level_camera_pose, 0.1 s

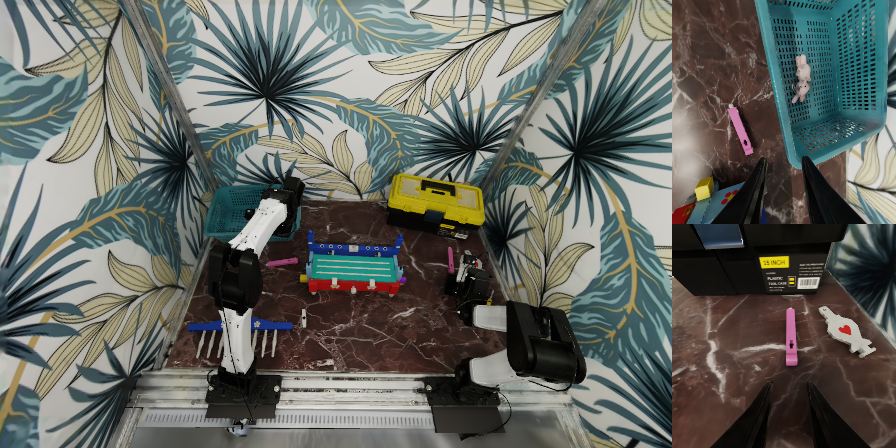R 438 845 453, 17 58 80, 98 1 -22, 38. L -181 733 576, -30 89 35, 11 -33 94, 38. Camera 893, 2 78 63, 100 -2 0
R610711363517558580598501478038 L455683394470589535511467594038

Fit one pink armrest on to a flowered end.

R611714363518554582598500478038 L457693390480596519501481598038
